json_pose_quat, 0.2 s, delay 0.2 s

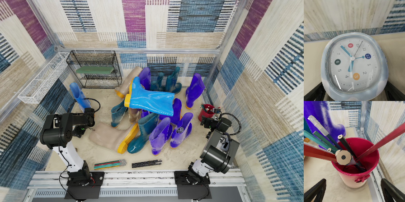R 349 -481 109, 91 -13 -39, -14 -99 0, 92. L 311 473 21, 8 79 -60, 99 -10 -1, 90. Camera -133 -68 868, 64 -1 -77, -1 -100 1
{"right": {"position": [0.349, -0.481, 0.109], "rotation": [0.039, 0.832, -0.059, 0.551], "gripper": 0.092}, "left": {"position": [0.311, 0.473, 0.021], "rotation": [0.301, -0.666, -0.598, -0.328], "gripper": 0.090}}

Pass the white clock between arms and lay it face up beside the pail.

{"right": {"gripper": 0.093}, "left": {"position": [0.310, 0.472, 0.047], "rotation": [0.304, -0.668, -0.593, -0.330], "gripper": 0.080}}
